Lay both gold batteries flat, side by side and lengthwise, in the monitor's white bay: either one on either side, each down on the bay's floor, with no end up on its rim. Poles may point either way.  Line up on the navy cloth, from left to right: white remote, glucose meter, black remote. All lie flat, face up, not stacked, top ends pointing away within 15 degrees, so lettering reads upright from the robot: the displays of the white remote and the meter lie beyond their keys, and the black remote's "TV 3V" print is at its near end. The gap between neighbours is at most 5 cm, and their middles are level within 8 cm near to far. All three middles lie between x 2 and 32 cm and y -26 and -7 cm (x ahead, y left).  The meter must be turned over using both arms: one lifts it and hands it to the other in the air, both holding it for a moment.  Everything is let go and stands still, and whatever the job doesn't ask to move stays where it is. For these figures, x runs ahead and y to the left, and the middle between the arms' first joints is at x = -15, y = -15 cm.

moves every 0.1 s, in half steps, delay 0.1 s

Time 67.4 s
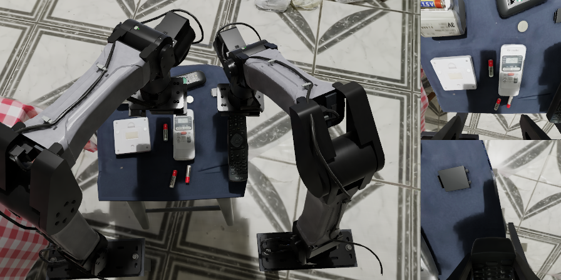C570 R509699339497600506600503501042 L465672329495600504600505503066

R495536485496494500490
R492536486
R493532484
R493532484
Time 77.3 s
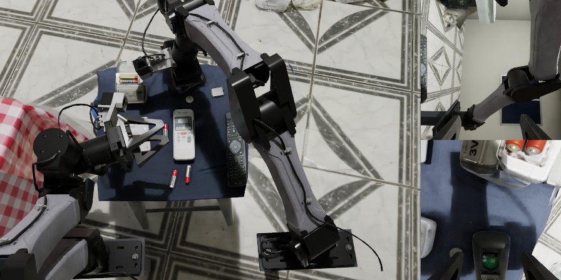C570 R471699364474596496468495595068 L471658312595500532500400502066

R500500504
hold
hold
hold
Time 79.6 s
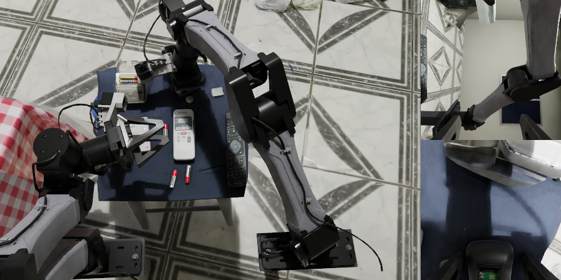C570 R471704365474596497468494595048 L471658312595500532500400502066

R503502499498500499478
R503502499498500499479
R501502498498500499479
hold
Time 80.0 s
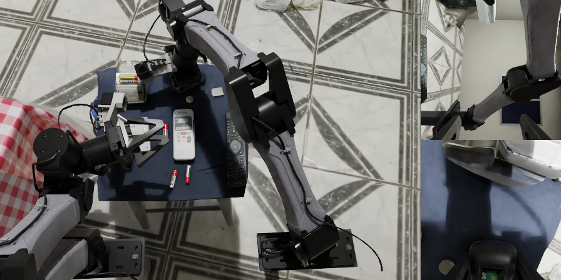C570 R471704365474596497468494595048 L471658312595500532500400502066

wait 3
R501488498 L500500500502500501526
R501474498 L500500500500500500526
R501446498502500501490 L500500500500500500514
R501420498
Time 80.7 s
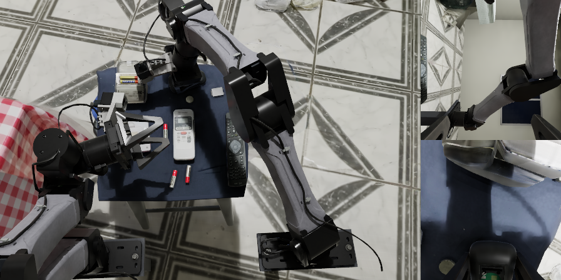C570 R471704365474597496468496595048 L471658312595500532500400502091

R504396493494510510490
R507384488486518517490
R511400476474526522490
R519418472465532524490
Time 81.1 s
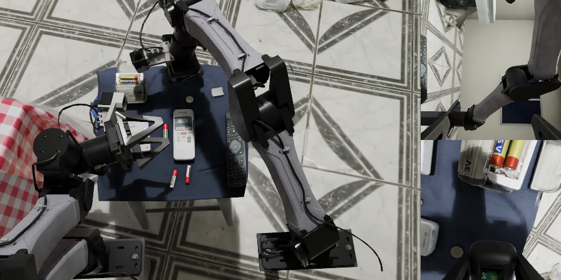C570 R470692365468595494473497596048 L471658312595500532500400502091

R521436471460536525490
R518440469459536527490
R510438471461536531490
R506438469461534531490
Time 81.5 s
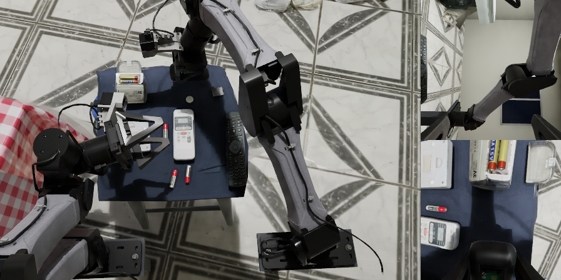C570 R473688362457589483490515598048 L471658312595500532500400502091

R506432466461534531490
R505416471467536534490
R504408472468536535490
R503400479473536535490
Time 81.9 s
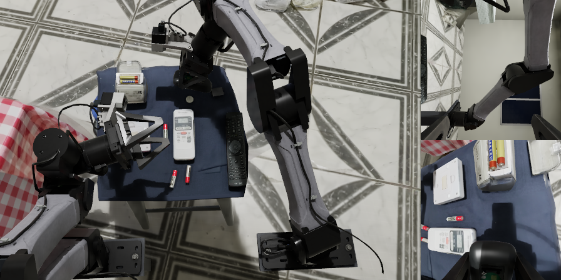C570 R476689357445578471505538592048 L471658312595500532500400502091

R499398490476536537490
R499404490476538537490
R502408489476538537490
R502408489476538537490
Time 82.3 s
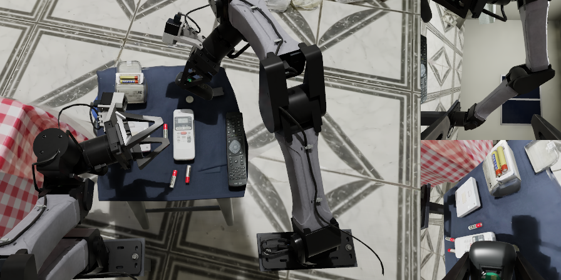C570 R477684353432566468517557581048 L471658312595500532500400502091

R500404496480538539490
R499404497481536537490
R502406497481536537490
R502406497481536537490
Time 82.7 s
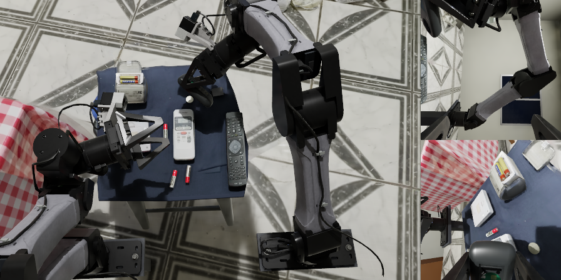C570 R479680351419552472524572565048 L471658312595500532500400502091

R505408496480538539490
R504406500481538537490
R503406502483538538490
R504406505483536538490
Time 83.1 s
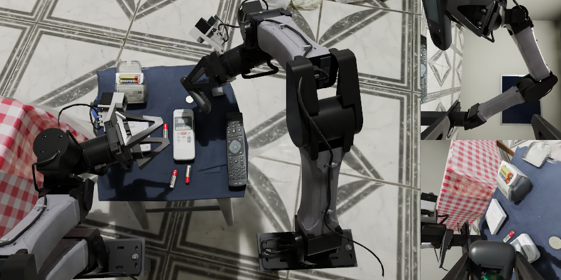C570 R480676347410538481527586544048 L471658312595500532500400502091

R507406504484536539490 L500500516
R508404507484534539490 L498500531
R509402508487534539490 L499498555
R509398512490534538490 L498482572510500499500
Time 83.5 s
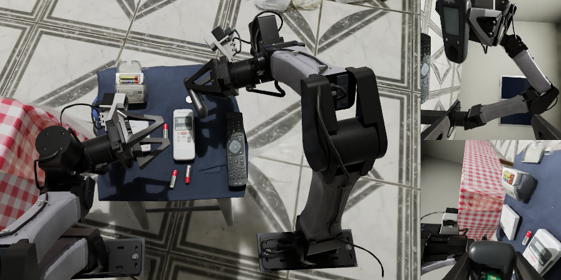C570 R481674344403525493523595519048 L471662315595503532500400509091

R507402516501524531490 L499472555516500500500
R509400512504522530490 L498470552518500501500
R509402508505522528490 L498472547516500500500
R512406503507522525490 L499478555513500501500
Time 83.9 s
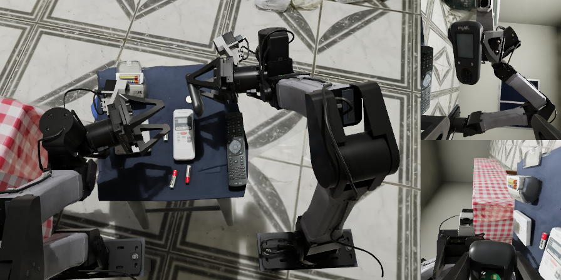C570 R482670344401515503515599502048 L471661324595502532500400507091

R511412504514516520490 L499484538512500500500
R511414509518518517490 L498482531512500500500
R512420507520518514490 L498482531512500500500
R512426503518518513490 L497482533512500500500
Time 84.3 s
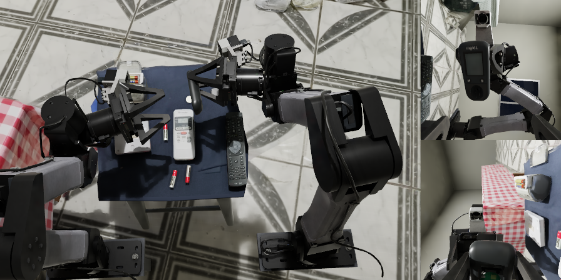C570 R482667344401510508509599493048 L470661328595502532500400506091

R511428504519518511490 L498482531512500500500
R511430504519518511490 L498484527509500501500
R512432503519516511490 L500484528509500501500
R511434502519516511490 L499486530509500501500
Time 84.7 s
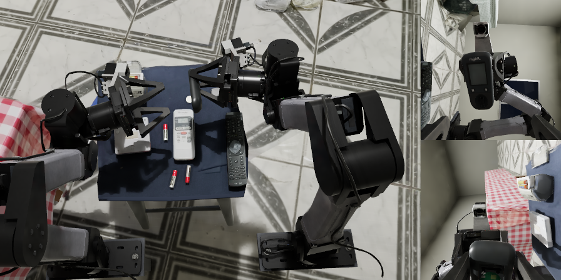C570 R483666344401507513506599488048 L470660331595501532500400505091

R511434502522514510490 L499490525507500500500
R511436502526514508490 L499492518507500500500
R508436502527512506490 L499488513507500500500
R508438502528510504490 L499486513507500500500
